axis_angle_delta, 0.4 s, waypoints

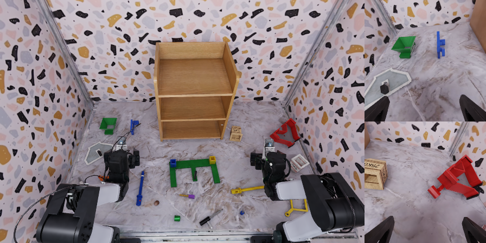R 359 -335 81, 88 -28 -38, -20 -95 23, 90. L 363 309 96, 90 20 -39, 15 -98 -16, 90. Camera -127 69 883, 64 -3 -77, -2 -100 2

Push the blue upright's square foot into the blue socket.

right position: -0.5 0.7 0.1; rotation: -0.01 0.82 0.57 8.5
left position: -0.6 -0.6 0.3; rotation: 0.02 0.79 -0.62 7.5
